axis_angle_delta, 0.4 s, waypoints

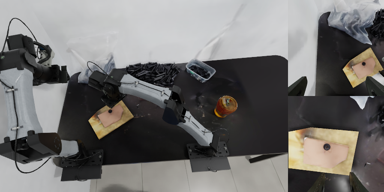R 244 146 138, 21 15 -97, 66 -75 2, 40. L 272 359 311, 44 -1 -90, 3 -100 3, 92. Camera -166 12 858, 51 -3 -86, -6 -100 -1

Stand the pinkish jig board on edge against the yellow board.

right position: -0.4 2.9 -4.1; rotation: 0.23 0.13 0.96 3.0; gripper: 4.0
